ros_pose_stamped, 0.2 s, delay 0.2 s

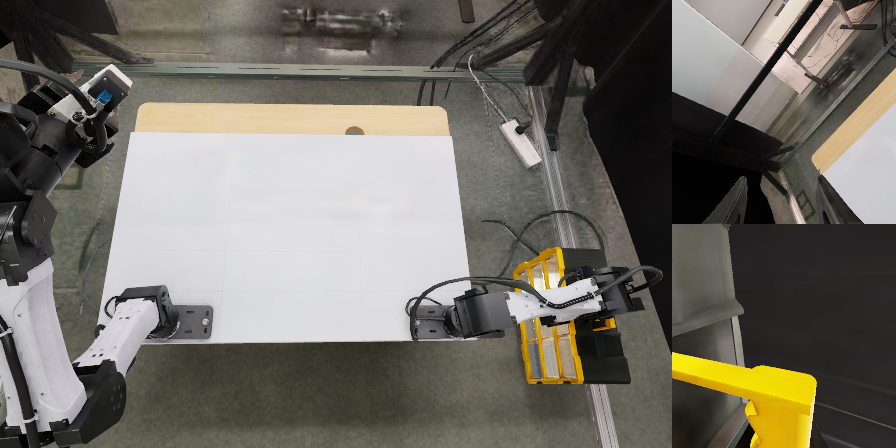R 70 -833 -232, 6 -94 -34, 0 -34 94, 20. L 244 295 440, 94 -14 -32, -33 -62 -71, 44. Camera -127 1 934, 35 -5 -93, -1 -100 5
right_pose: {position: {x: 0.0699, y: -0.8335, z: -0.2318}, orientation: {x: 0.818, y: 0.017, z: 0.026, w: 0.575}}
right_gripper: {position: 0.0205}
left_pose: {position: {x: 0.2442, y: 0.2949, z: 0.4397}, orientation: {x: -0.714, y: 0.388, z: -0.548, w: 0.200}}
left_gripper: {position: 0.0444}

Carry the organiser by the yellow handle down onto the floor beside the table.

right_pose: {position: {x: 0.0715, y: -0.8087, z: -0.2685}, orientation: {x: 0.839, y: 0.032, z: 0.034, w: 0.542}}
right_gripper: {position: 0.0000}
left_pose: {position: {x: 0.2442, y: 0.2948, z: 0.4396}, orientation: {x: -0.714, y: 0.388, z: -0.548, w: 0.199}}
left_gripper: {position: 0.0445}
